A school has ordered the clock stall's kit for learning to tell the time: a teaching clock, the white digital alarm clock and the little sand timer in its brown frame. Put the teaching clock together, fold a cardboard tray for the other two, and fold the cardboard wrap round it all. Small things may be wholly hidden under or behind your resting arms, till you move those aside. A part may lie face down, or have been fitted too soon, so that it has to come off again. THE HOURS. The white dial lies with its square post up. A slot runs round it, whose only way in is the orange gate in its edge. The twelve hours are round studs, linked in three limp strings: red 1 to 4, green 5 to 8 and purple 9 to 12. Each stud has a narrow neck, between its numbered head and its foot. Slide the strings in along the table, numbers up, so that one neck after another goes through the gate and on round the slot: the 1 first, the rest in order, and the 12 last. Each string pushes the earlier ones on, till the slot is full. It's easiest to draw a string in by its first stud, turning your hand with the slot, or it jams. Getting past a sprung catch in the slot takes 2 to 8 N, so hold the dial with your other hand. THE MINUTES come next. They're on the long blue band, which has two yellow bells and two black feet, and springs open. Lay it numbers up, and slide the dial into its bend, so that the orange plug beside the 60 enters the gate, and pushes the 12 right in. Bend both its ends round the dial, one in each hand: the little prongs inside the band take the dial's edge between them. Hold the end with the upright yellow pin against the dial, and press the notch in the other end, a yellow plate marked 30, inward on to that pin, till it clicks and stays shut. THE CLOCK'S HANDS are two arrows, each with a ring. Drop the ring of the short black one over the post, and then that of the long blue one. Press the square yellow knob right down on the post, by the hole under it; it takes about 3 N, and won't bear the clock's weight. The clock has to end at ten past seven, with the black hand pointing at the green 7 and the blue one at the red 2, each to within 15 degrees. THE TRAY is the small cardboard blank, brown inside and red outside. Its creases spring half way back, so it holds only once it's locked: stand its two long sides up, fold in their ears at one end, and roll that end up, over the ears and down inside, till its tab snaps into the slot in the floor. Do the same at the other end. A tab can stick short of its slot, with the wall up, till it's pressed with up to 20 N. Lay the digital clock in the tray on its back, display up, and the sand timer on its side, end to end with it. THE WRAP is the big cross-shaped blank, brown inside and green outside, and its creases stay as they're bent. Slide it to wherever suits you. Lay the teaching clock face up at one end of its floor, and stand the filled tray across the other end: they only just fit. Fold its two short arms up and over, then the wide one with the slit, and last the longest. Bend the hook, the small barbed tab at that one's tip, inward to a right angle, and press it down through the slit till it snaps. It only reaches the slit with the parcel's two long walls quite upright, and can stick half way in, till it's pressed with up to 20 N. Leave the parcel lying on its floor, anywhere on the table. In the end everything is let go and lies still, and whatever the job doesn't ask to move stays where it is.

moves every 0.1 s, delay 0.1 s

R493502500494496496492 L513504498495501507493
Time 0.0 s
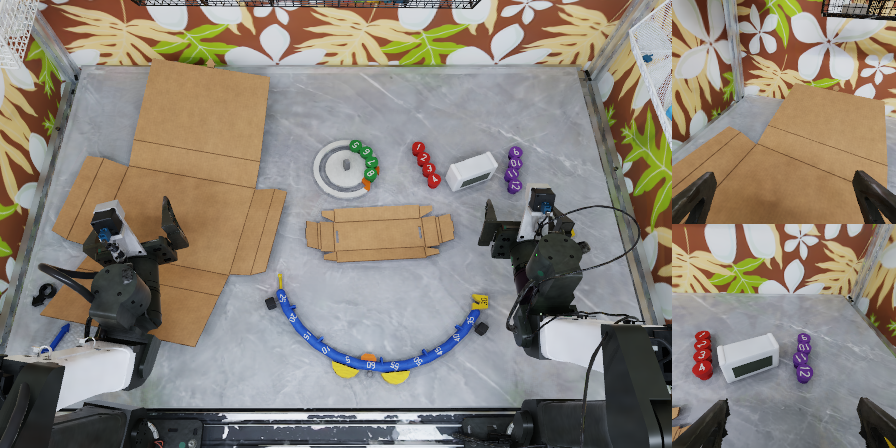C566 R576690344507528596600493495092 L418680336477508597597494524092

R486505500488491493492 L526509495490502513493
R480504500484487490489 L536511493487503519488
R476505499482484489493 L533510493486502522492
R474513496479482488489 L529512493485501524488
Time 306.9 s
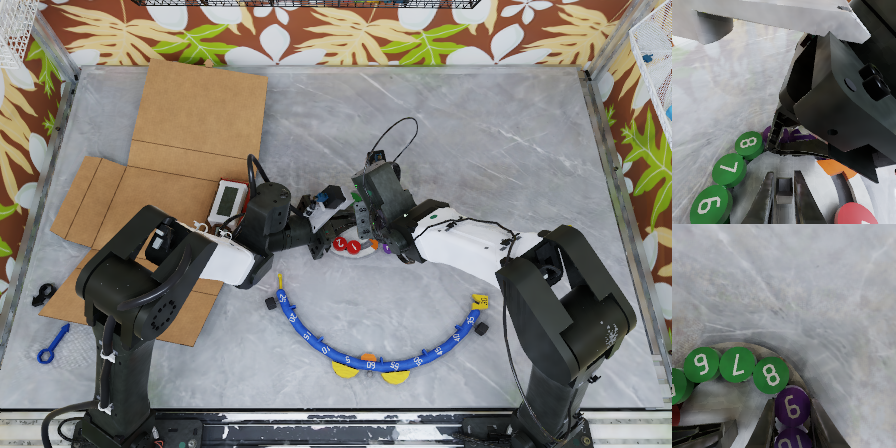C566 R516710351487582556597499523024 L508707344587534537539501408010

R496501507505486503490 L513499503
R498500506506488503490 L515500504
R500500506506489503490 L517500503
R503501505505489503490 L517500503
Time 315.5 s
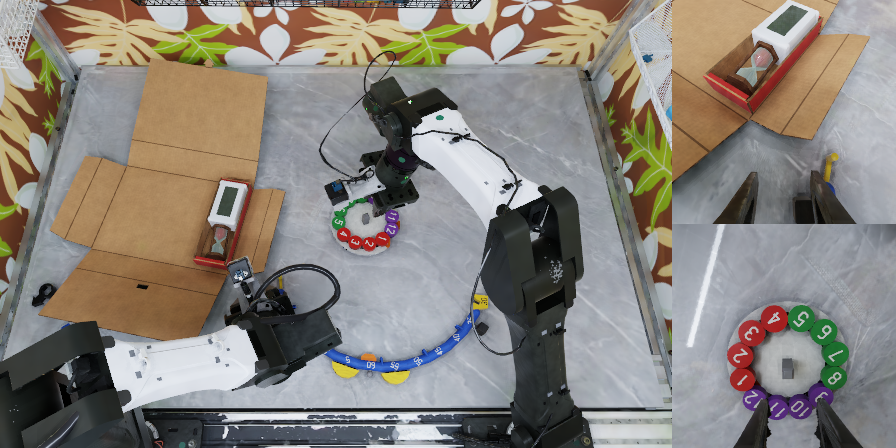C566 R514698346475596491462499592035 L464704309471562573592497539033

L492490501503499506500
L492491501503499506500
L492491501503499506500
L494492500502500505500
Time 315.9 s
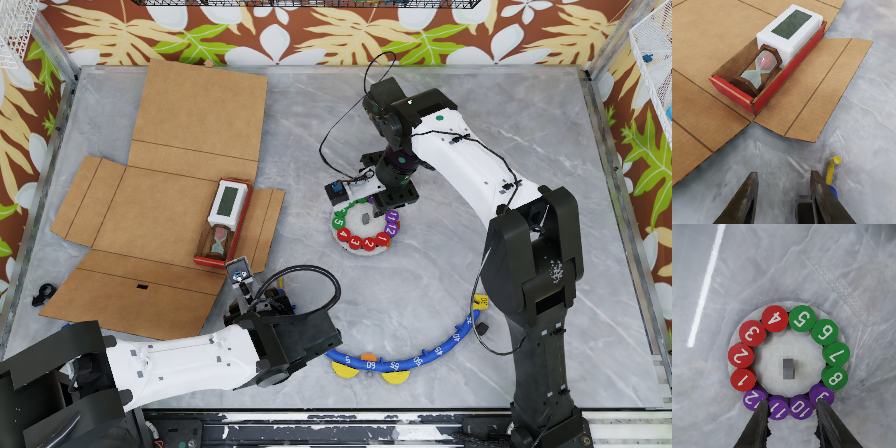C566 R514698346475596491462499592035 L463703309470560574592497540033

L495494500501500504500
L497496500
L499498500
hold
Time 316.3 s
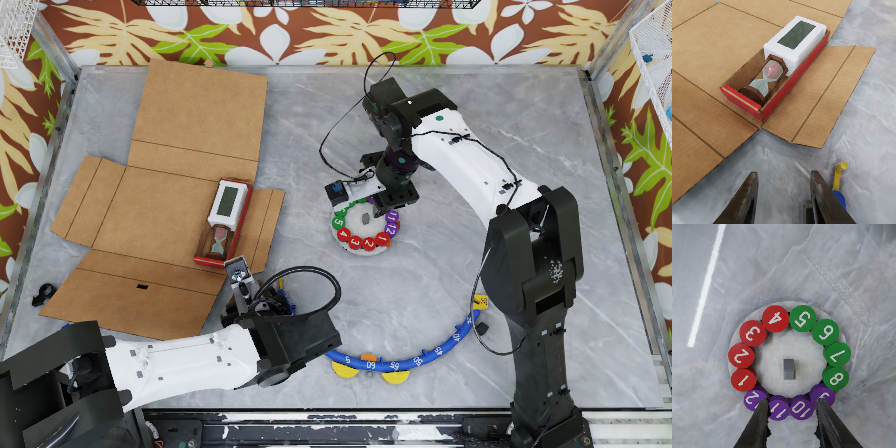C566 R514698346475596491462499592035 L461702309467558574592501540033

hold
hold
R498507499500500500491
R496513498500499500491
R495516499500499501495
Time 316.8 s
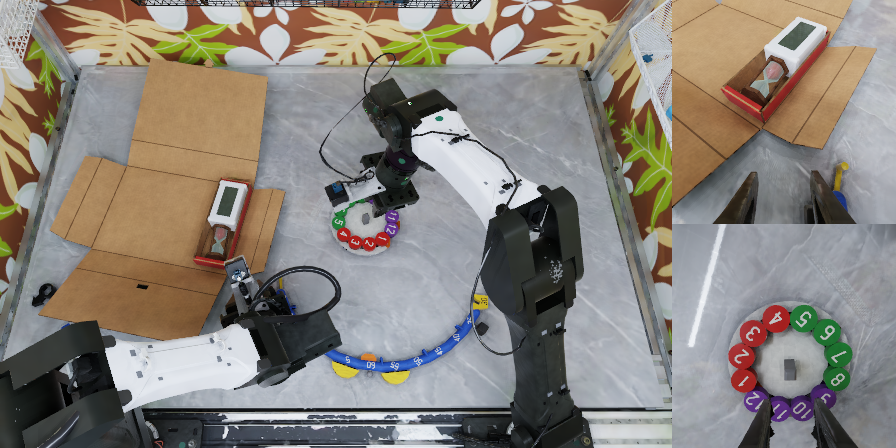C566 R514700345476596490462500592026 L461702309467558574592501540033

R493514500
R492512501
R493510501
R493509501
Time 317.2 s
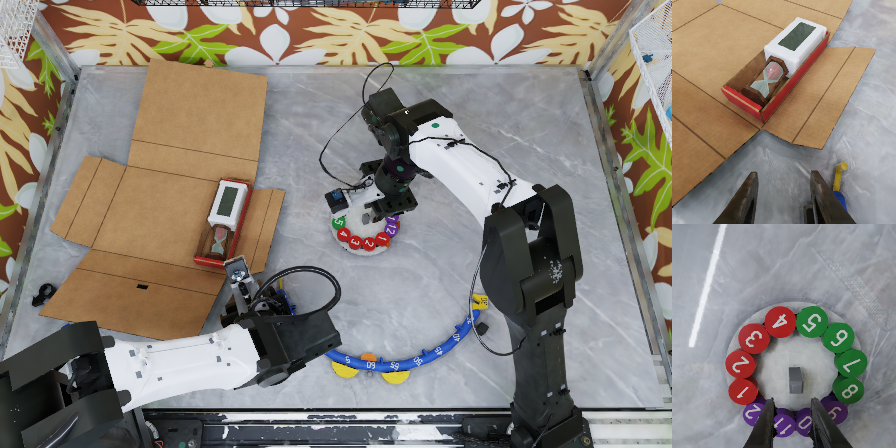C566 R513704344476596490461500592026 L461702309467558574592501540033

R493510501
R493512500
R494510499
R494510499
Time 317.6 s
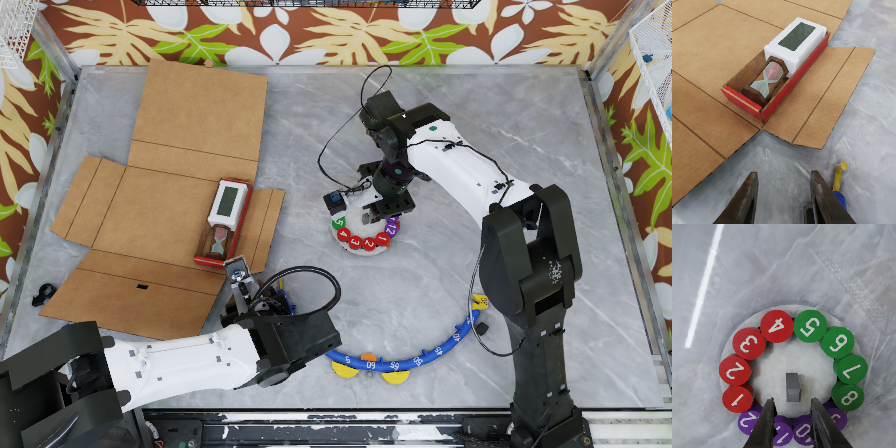C566 R513705345475596491461499592026 L461702309467558574592501540033

R495509499
R495508500
R496508499
R496508499499499500494
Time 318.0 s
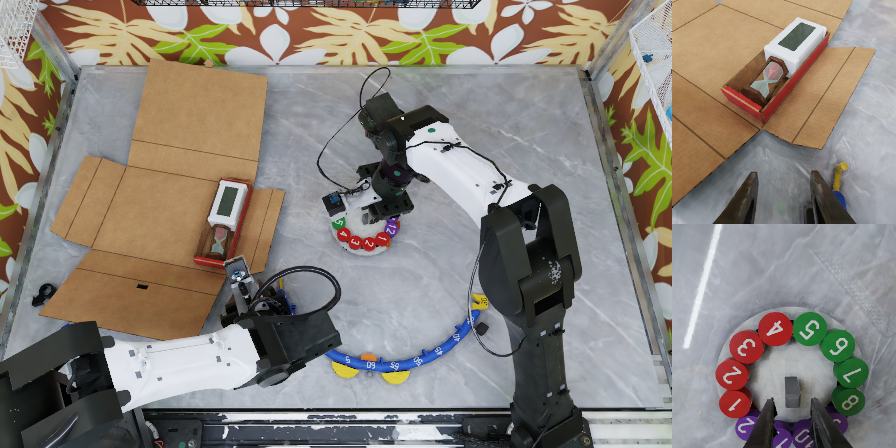C566 R512706345475596492461498592026 L461702309467558574592501540033

R496507498499499500494
R496507498
R497506498
R498505499
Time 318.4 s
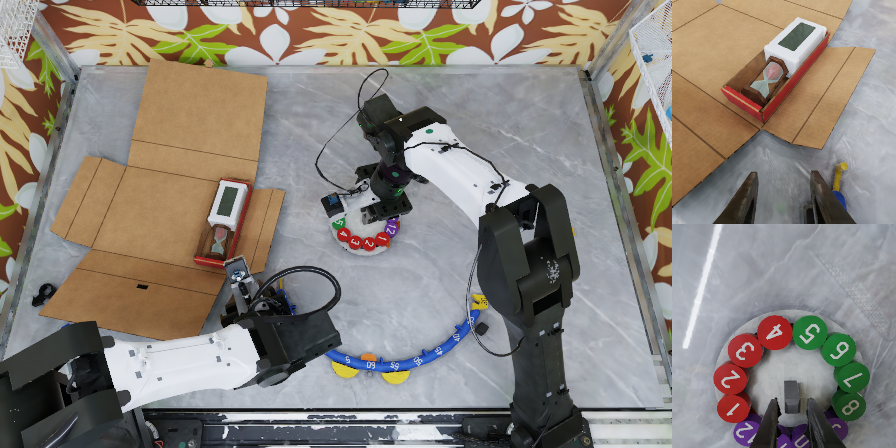C566 R512707344475596491460498592021 L461702309467558574592501540033

R499502500
R500500500500500500479
R500499500500500500479
R500499500500500500490
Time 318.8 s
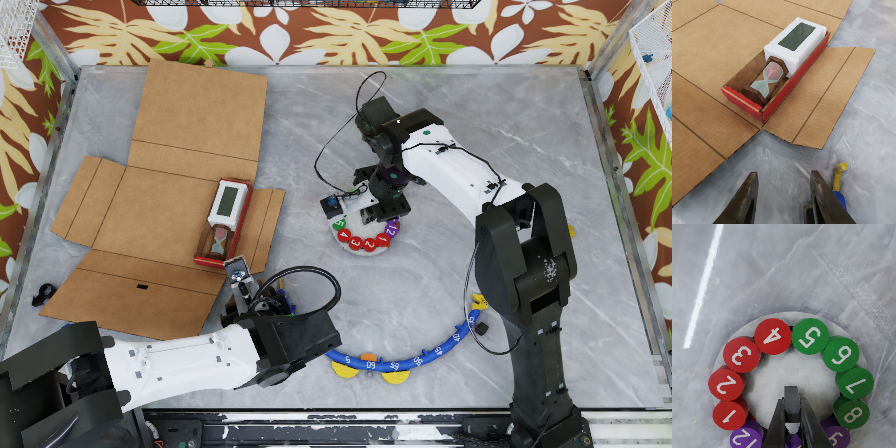C566 R512708344475596490460499592010 L461702309467558574592501540033

R500499500500500500490
R500499500500500500490
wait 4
R500499497500504500490
R501499493500507500490
R502499488500513500490
R502500484500516500490
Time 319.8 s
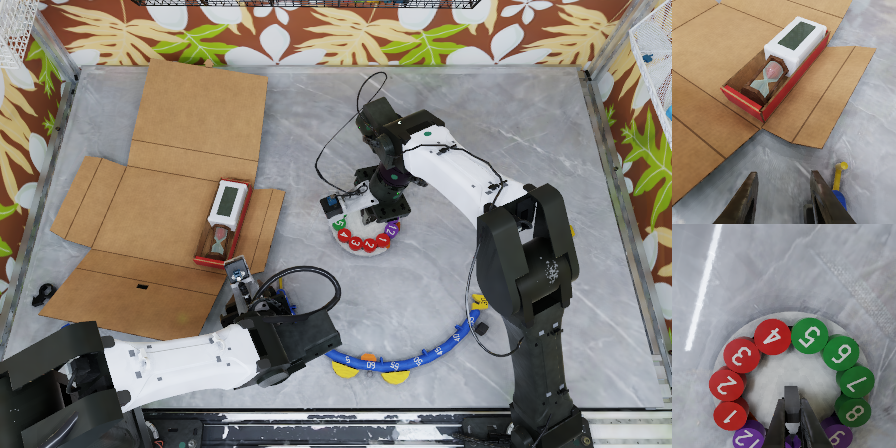C566 R512708343474596492466499594010 L462702309467558574592501540033

R501500481499520500490
R501500479499523500490
R501500479500525500490
R502500478500527500490
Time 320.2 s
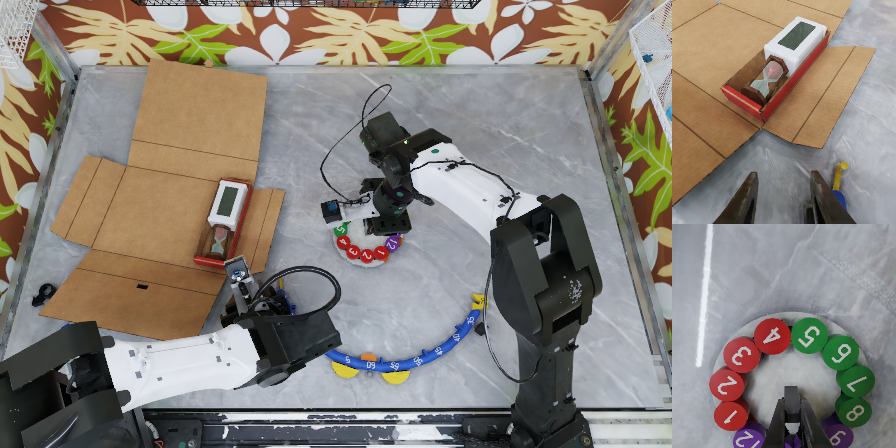C566 R513708337472596496485499599010 L462702309467558574592501540033

R502500481500525499490
R502500484500524499490
R502500485500525499490
R503500482500526499490
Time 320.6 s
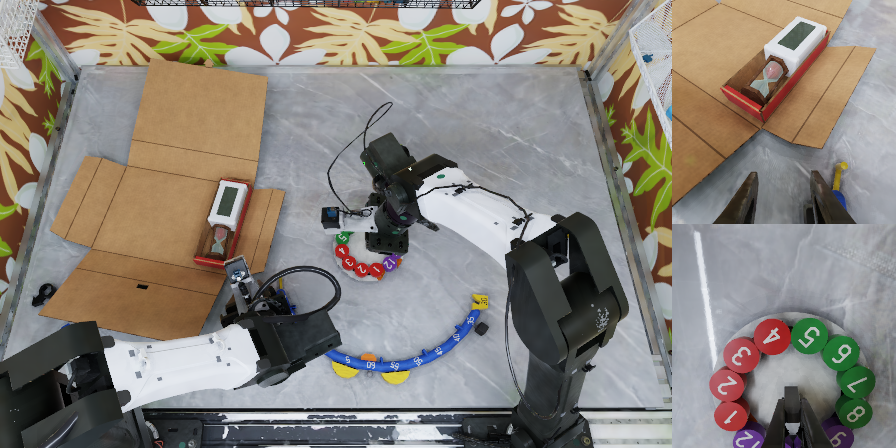C566 R513708331472596502508500600010 L462702309467558574592501540033

R504500480500527499490
R505500479500528499490
R505500481500527499490
R506500483500525499490
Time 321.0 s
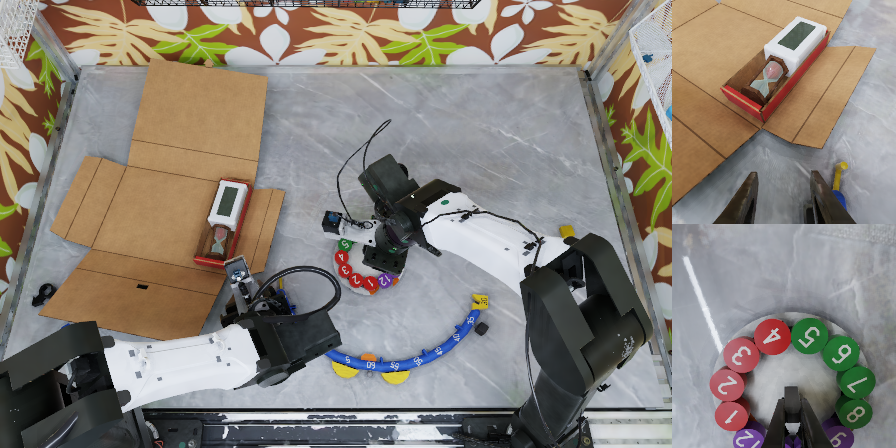C566 R513708324473596510534500594010 L462702309467558574592501540033

R506500483500526499490
R508500481499527499490
R508500479499528499490
R508500478499529499490
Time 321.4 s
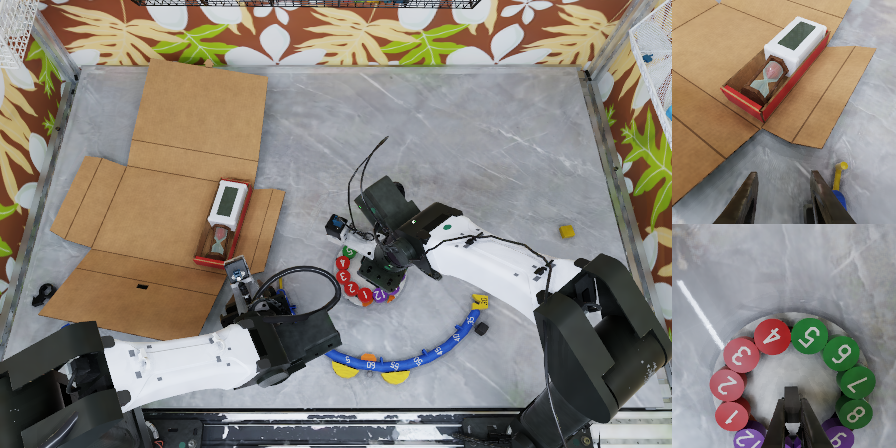C566 R513708319475596515552500585010 L462702309467558574592501540033

R509500479499528499490
R509500481499527499490
R509500484499524499490
R509500486499521499490
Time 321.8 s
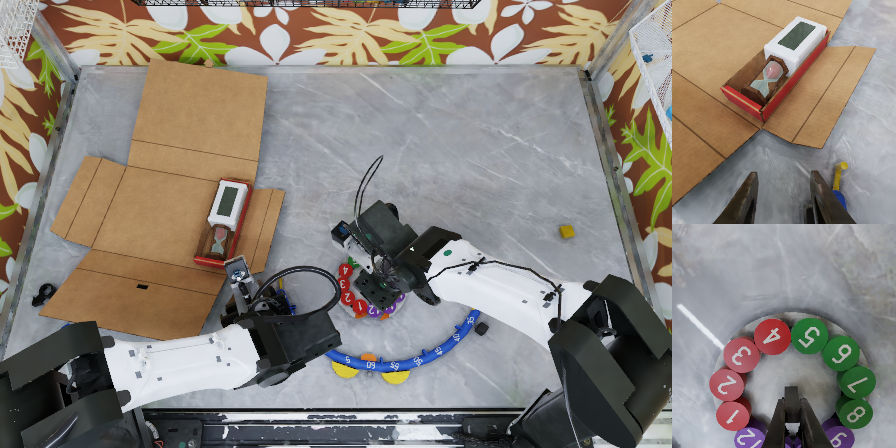C566 R513708313479596520570500572010 L462702309467558574592501540033

R509500490499515499490
R508500491499510499490
R508500490499507499490
R507500487499505499490
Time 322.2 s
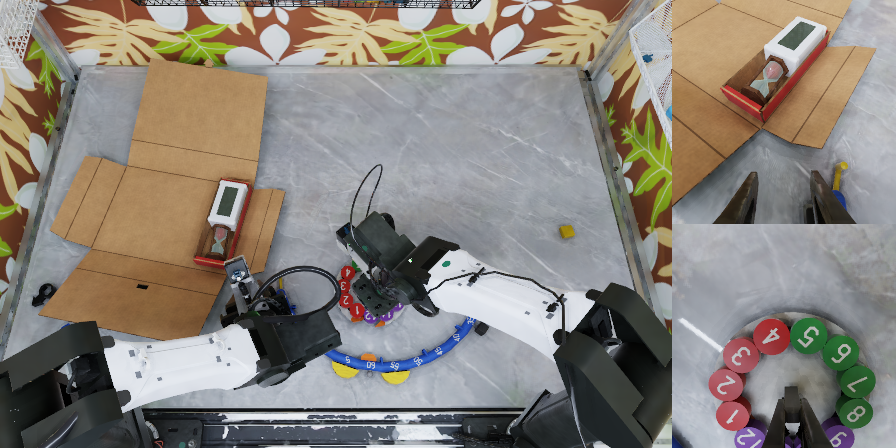C566 R514708311481596522577500564010 L462702309467558574592501540033

R507500486499504499490
R506500486
R506500490
R505499492
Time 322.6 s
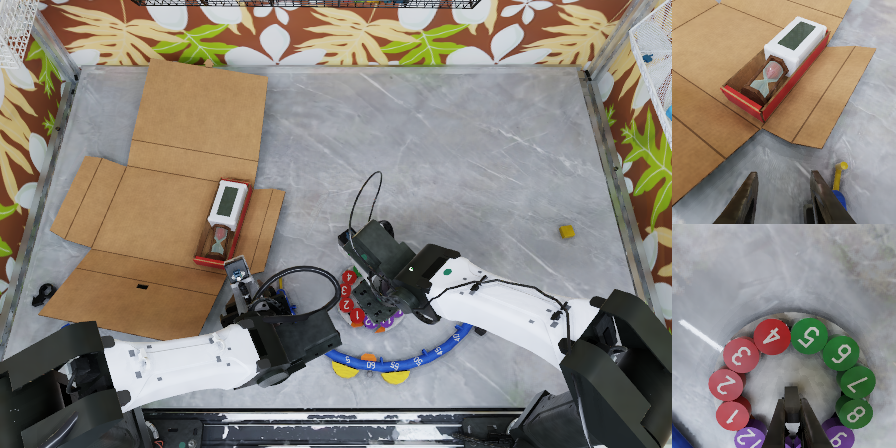C566 R514708309482596522578500563010 L462702309467558574592501540033

R505500494
R505499494
R505499494
R505499494
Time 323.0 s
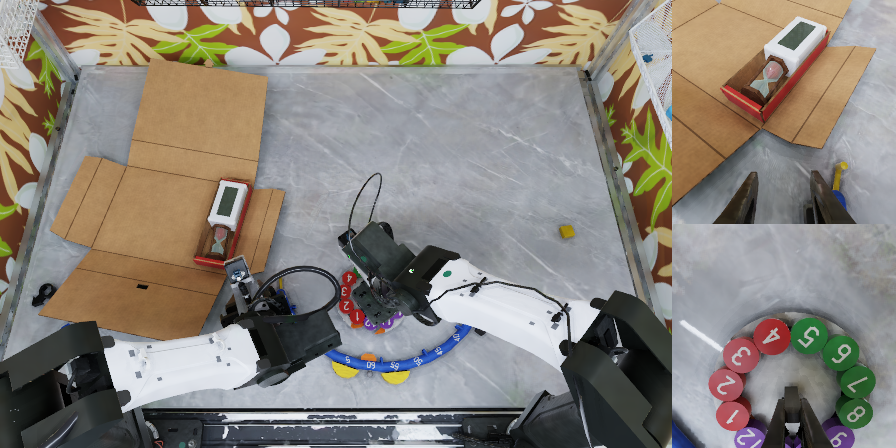C566 R514708309482596523578500562010 L462702309467558574592501540033

R505500495
R504500497
R503500499
R502500500
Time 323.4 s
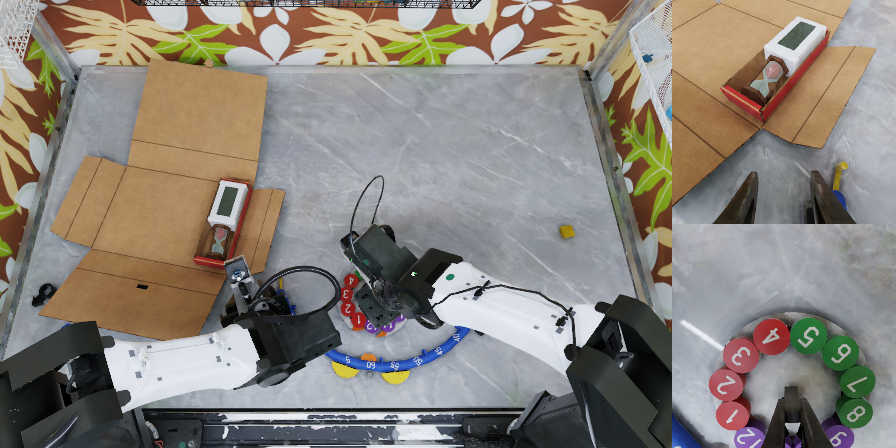C566 R515708307482596522579500561010 L462702309467558574592501540033

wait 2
R501500496
R501500492
R501500489
R501500488500499501490
R500500488
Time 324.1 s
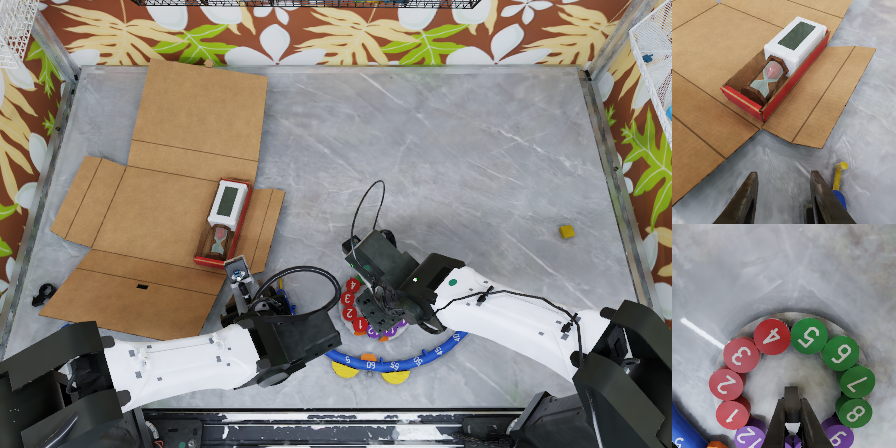C566 R516708304483596522579500561010 L462702309467558574592501540033

R498500488
R495500489
R495500490
R495500494
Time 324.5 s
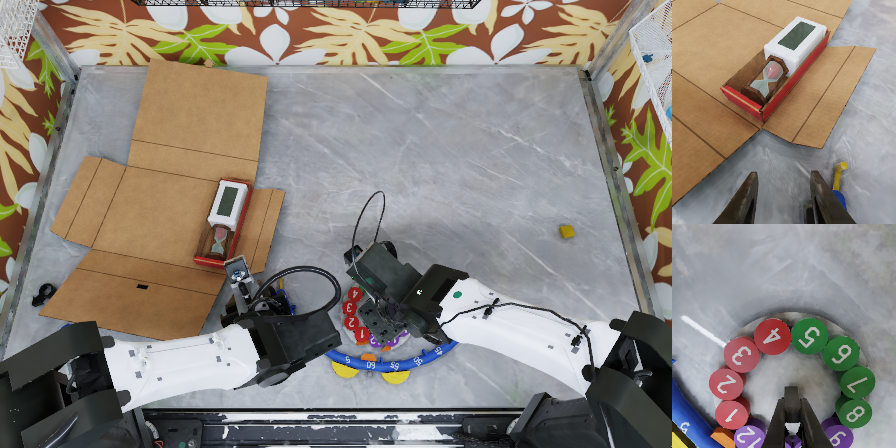C566 R516708301483596521579500562010 L462702309467558574592501540033

R495500494
R495500493
R495500494
R495500494
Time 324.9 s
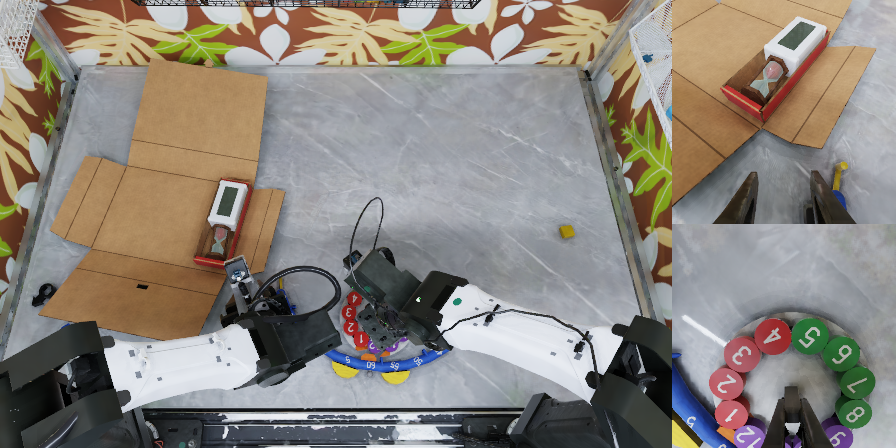C566 R516708298483596522579500562010 L462702309467558574592501540033

R495500494
R495500494
R495500494
R496500497
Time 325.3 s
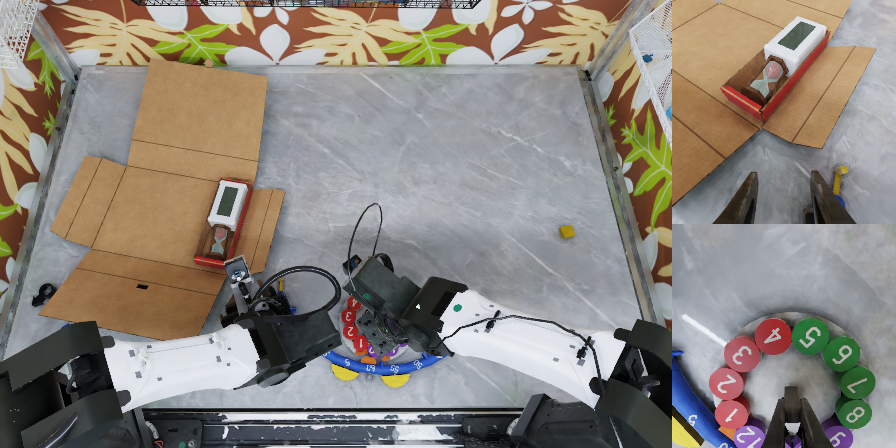C566 R516708297483596522579500561010 L462702309467558574592501540033

R496500498
R496500499
R495500499
R496500499
R496500499
R496500499
R496500499
R497500499
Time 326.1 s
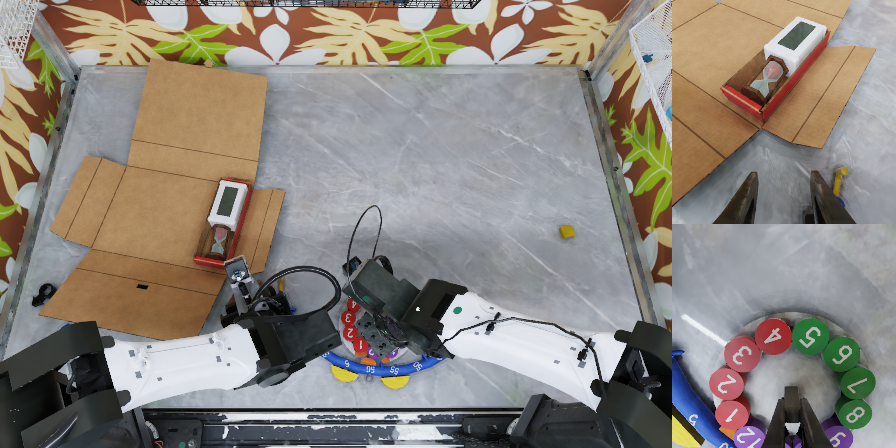C566 R515708296483596522579500561010 L462702309467558574592501540033

R498500499
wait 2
R499500500
R500501500
R500501500500500500518
R500501500499500500518
R500500501500500500515
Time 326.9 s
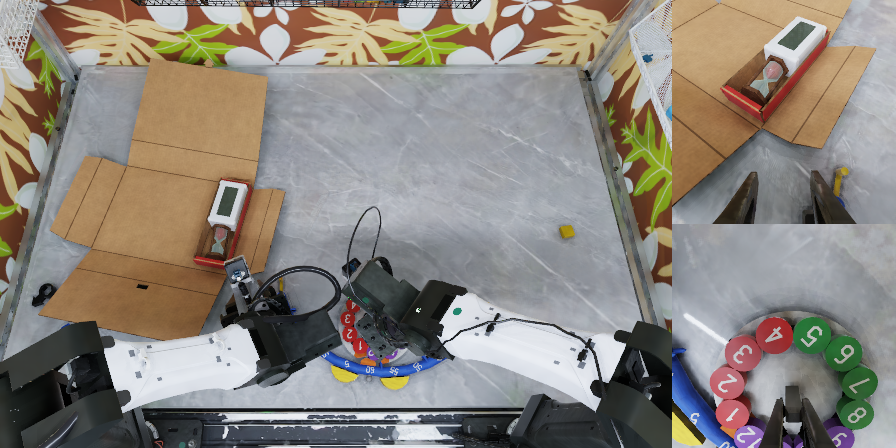C566 R515709294482597518578503562027 L462702309467558574592501540033

R500497508503501500500
R500497510504501499500
R500497510504501499500
R500497510504501499500
R499497509504501500500
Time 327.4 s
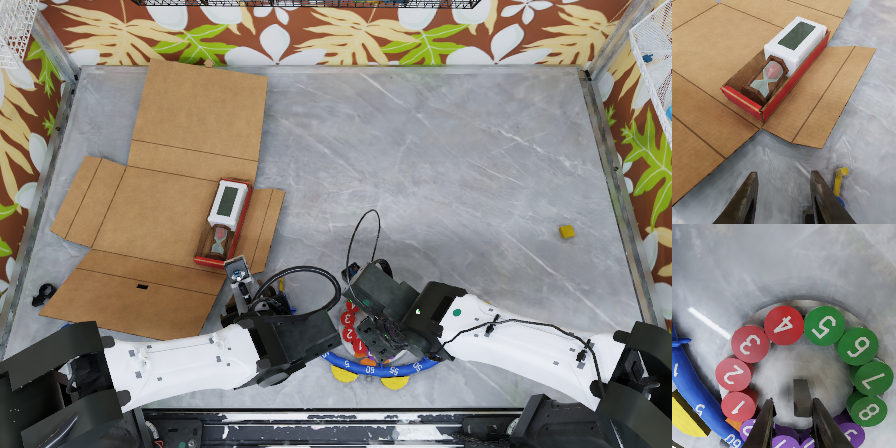C566 R515709294482597518578502563027 L462702309467558574592501540033

R498490507503501500500
R497483506
R497474504
R500469501
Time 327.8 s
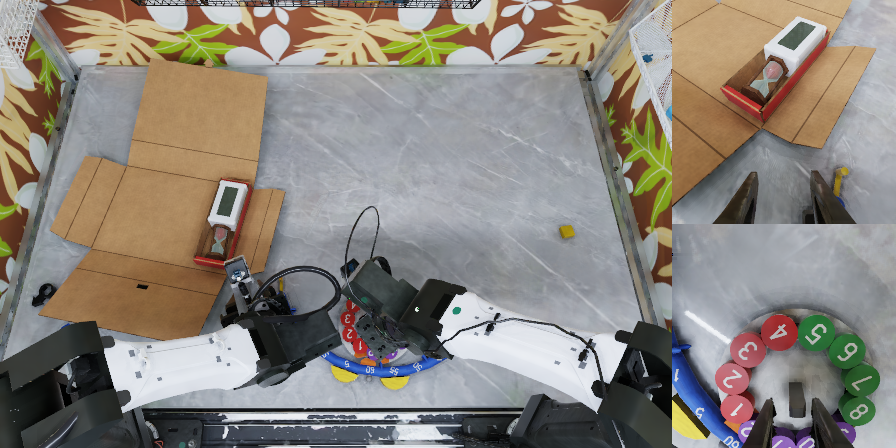C566 R514705296482596520578501562027 L462702309467558574592501540033

R502469499
R504472498
R514483495500508498500
R523492493500516496500
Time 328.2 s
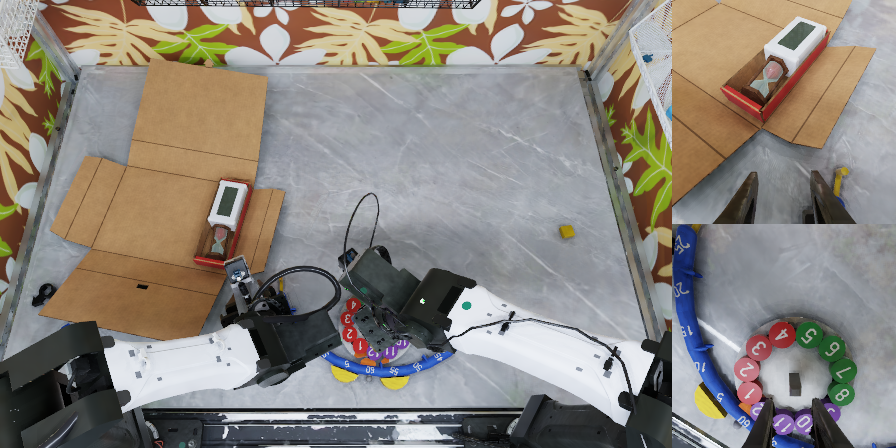C566 R514698297482596521579501562027 L462702309467558574592501540033

R529497493500523496500
R533501493500527496500
R536504491501528495500
R536504492502529496500
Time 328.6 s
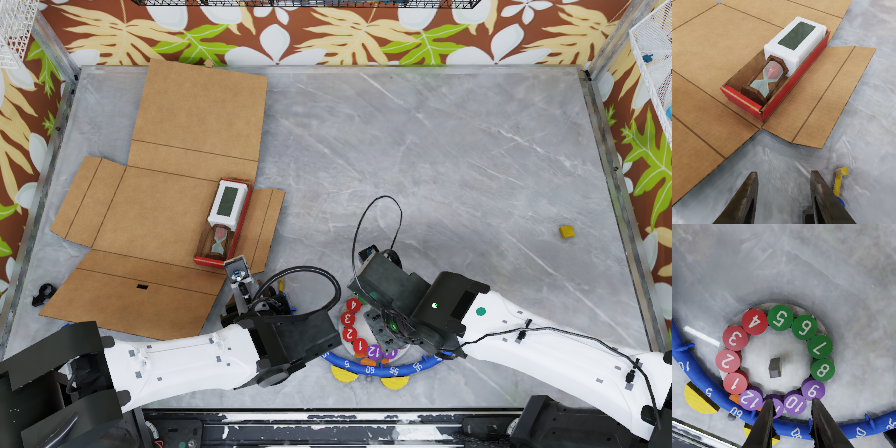C566 R523698295492596526591497540027 L462702309467558574592501540033

R535503492503529496500
R534503493504530497500
R534503493505530497500 L505500496
R535503493506530497500 L510501491
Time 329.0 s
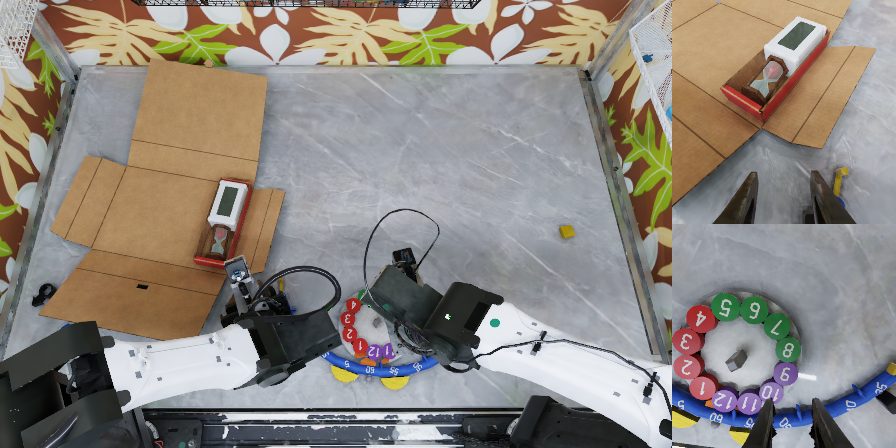C566 R531699294501596529598494518027 L462702309468558574592500540033

R536502493507529497500 L515502488500501499500
R536502493508529497500 L514504487
R536502493508529497500 L510506486
R536502493509529497500 L509506486499499503500
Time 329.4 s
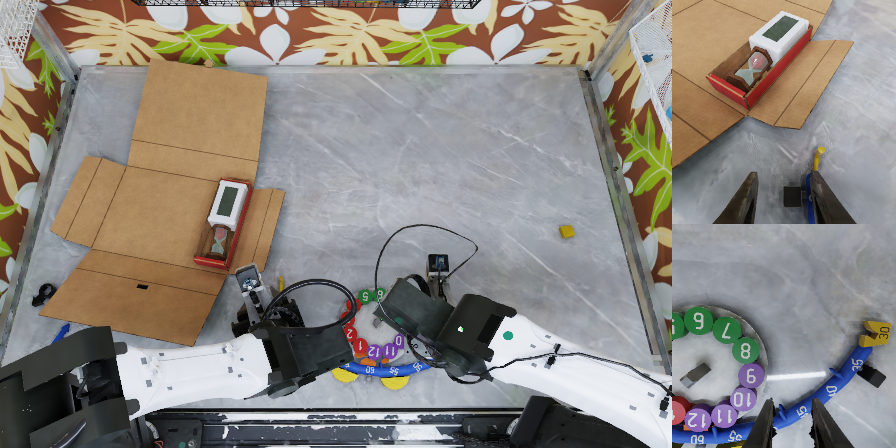C566 R539699293510593534599493491027 L469702305472559576593497537033

R537502494510529497500 L509506486499499503500
R537502494511528497500 L508506486499498503500
R536502494511526497500 L503505490499498503500
R532501494510524498500 L497504494499498503500
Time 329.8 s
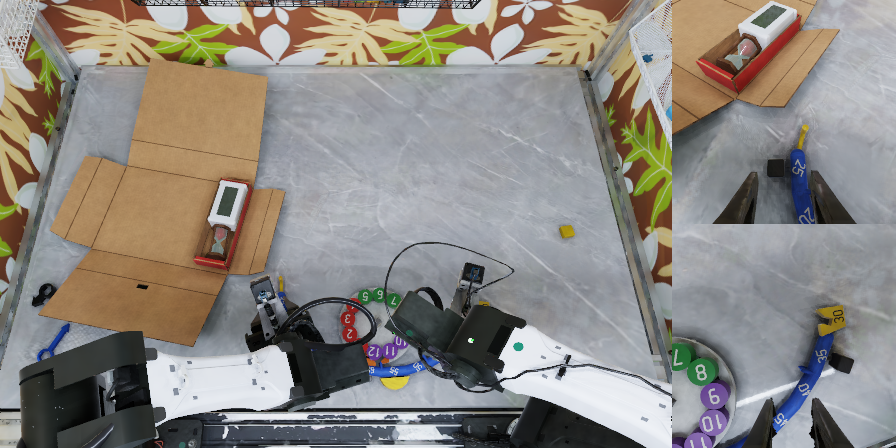C566 R548701291520590538594494465027 L474702301473558577593496536033

R528500495509520498500 L493504497499498503500
R522499496507514498500 L493504498498498504500
R520500496506512497500 L493504498498498504500
R519500496505511497500 L494504498498499504500
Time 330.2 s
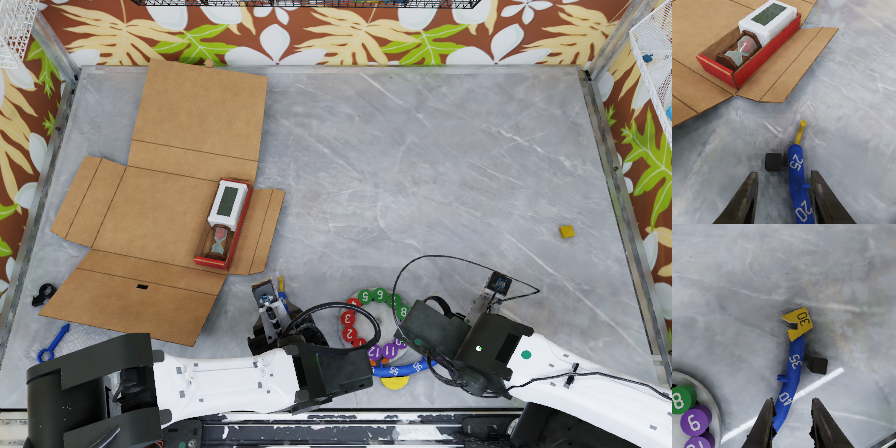C566 R552701291525588541587498451027 L473703301472558576593496537033

R520501496505510497500 L495503499499499503500
R520500495505510497500 L497502500
R521500495506510497500 L498501500
R520500496505510496500
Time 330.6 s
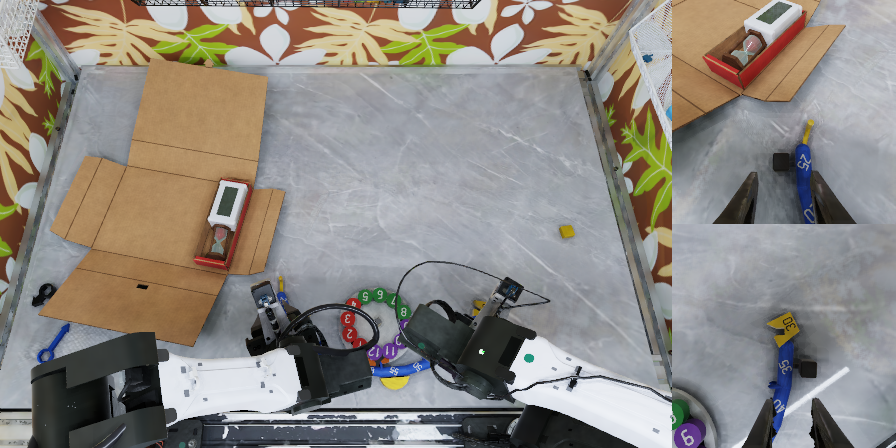C566 R555701290528586542582501443027 L472703301470558575593499538033

R517500496504507496500
R514499496502504496500
R512500496501503496500
R511500496501502496500
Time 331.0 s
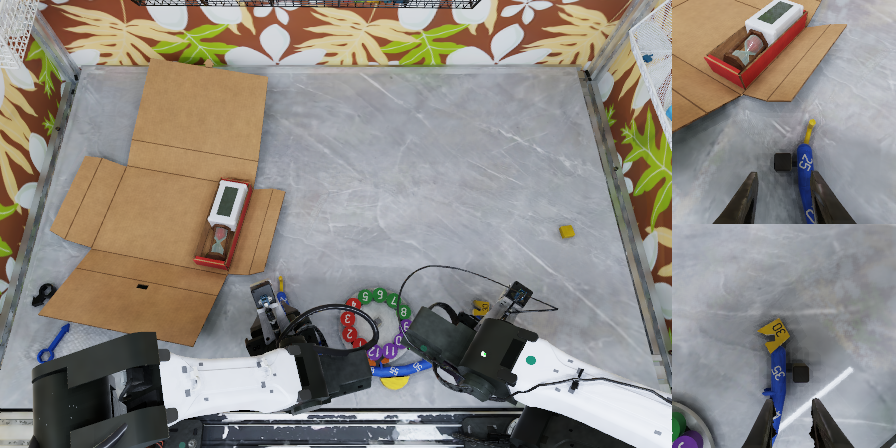C566 R557701290530585542579502439027 L472703300470558575593499538033

R511500496501501496500
R511500496501501496500
R510499497500501496500
R506499499
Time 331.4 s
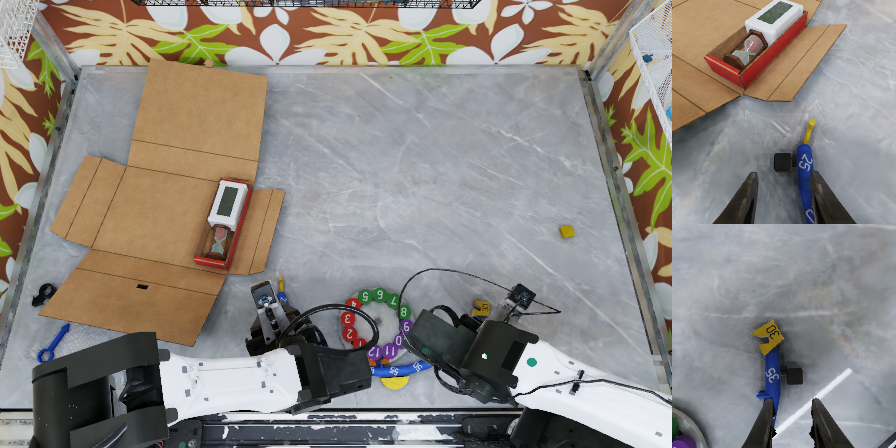C566 R558701289532584543579501439027 L472703300470558575593499538033

R503499499
hold
hold
hold
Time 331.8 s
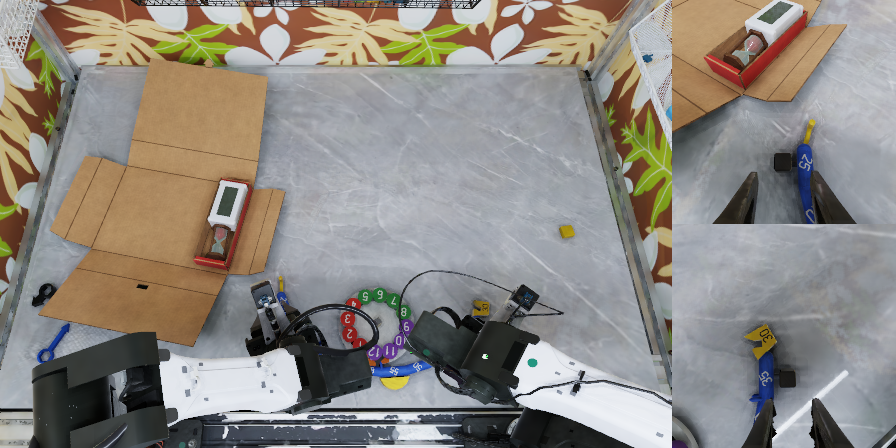C566 R560701289534584542579499438027 L472703300470558575593499538033

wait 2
R500508503501500501496 L498507504500500500491
R500514505 L496512507500500500491
R500516507 L496515508500501501494
R498515508 L494516508
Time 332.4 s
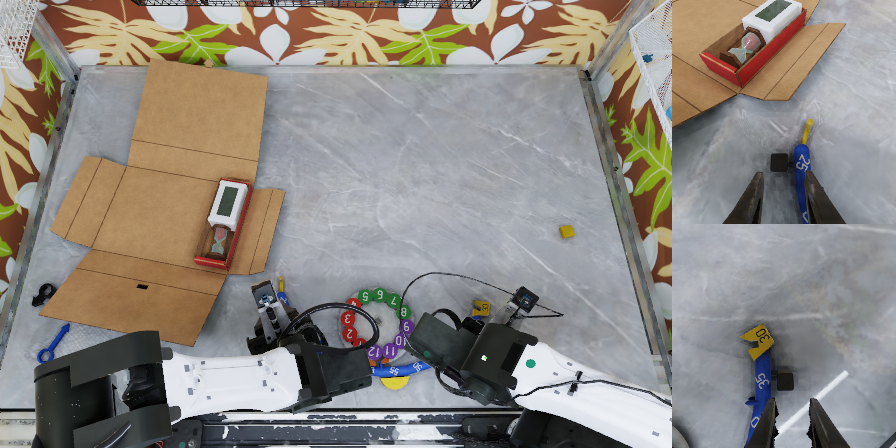C566 R561704289535584542578498438024 L472705302470559575592499538025

R496512508 L496514506
R496511506 L497512505
R497511506 L497511504
R498508505 L496508503
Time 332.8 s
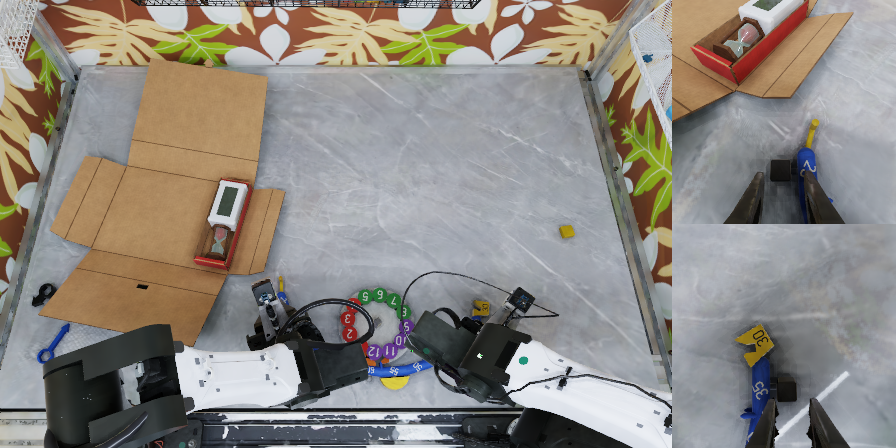C566 R560707290534584542578499438024 L472709303470559575593499537025

R498508505 L496508503
R498508505 L495508504
R498508505 L495508504
R499505504 L495506503
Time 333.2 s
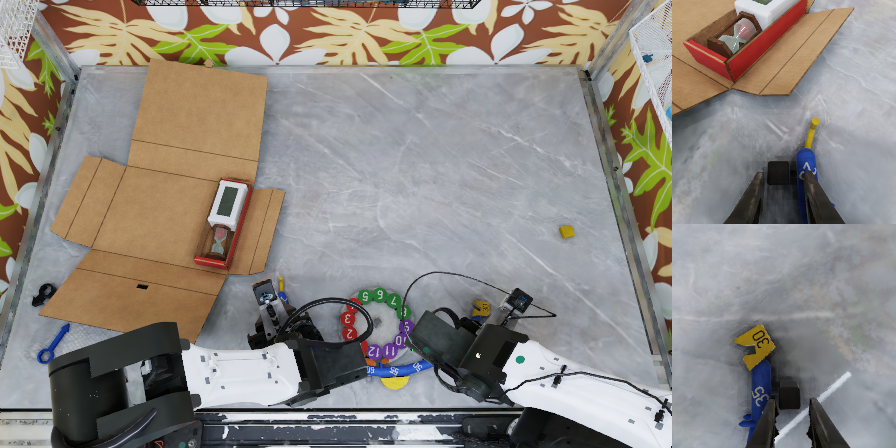C566 R561710290534584543578500438024 L472710304471558576593498537024

R498503504 L495506502
R498502503 L495506501
R499501503 L495506501
R499501502501499500475 L495506501499500501476
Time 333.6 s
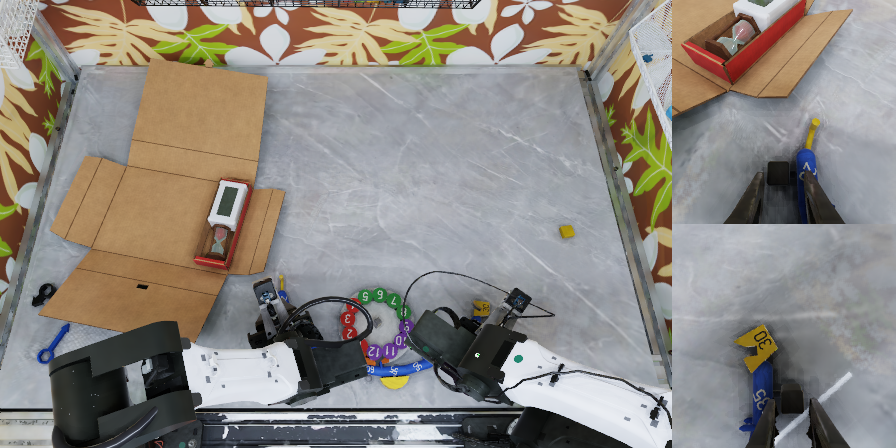C566 R560710291534584543579500438024 L472710304471558576593498537024

R499501502500499500475 L495506500499500501476
R499501501500499500485 L497505499499500501486
R499501501500500500485 L497505499498499501486
R499501500500500500485 L497504499498499500486
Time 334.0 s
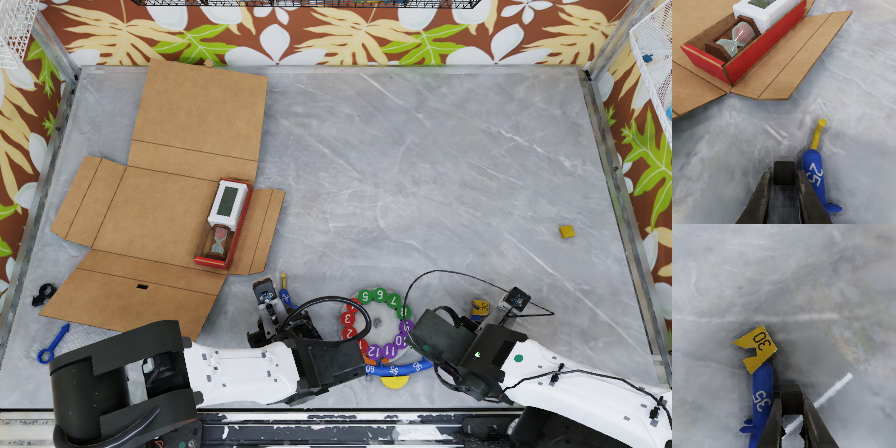C566 R560710291533584544579500439015 L471711305471557577593499536015

L497504498
L497505498
L497504498
L497504498
L497504498
L497504498
L497504498
L497504498
L497504498
L497504498
L497504498
L497504498
L497504498
L497504498498499500514
L497504498498499500505
L497504498
